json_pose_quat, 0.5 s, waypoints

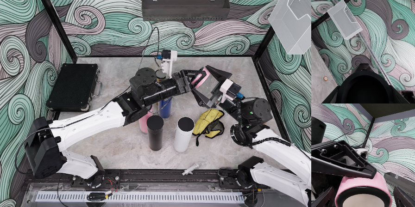R 228 -91 388, 48 77 42, 70 -63 34, 85. L 233 -80 395, 39 -92 7, -52 -16 84, 65. Camera -176 46 858, 55 1 -83, 1 -100 -1
{"right": {"position": [0.228, -0.091, 0.388], "rotation": [0.257, -0.413, -0.347, -0.802], "gripper": 0.085}, "left": {"position": [0.233, -0.080, 0.395], "rotation": [0.646, 0.679, -0.058, 0.345], "gripper": 0.065}}

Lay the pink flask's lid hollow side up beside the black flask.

{"right": {"position": [0.203, -0.130, 0.377], "rotation": [0.258, -0.410, -0.347, -0.803], "gripper": 0.087}, "left": {"position": [0.170, 0.016, 0.349], "rotation": [0.538, 0.719, -0.306, 0.316], "gripper": 0.047}}
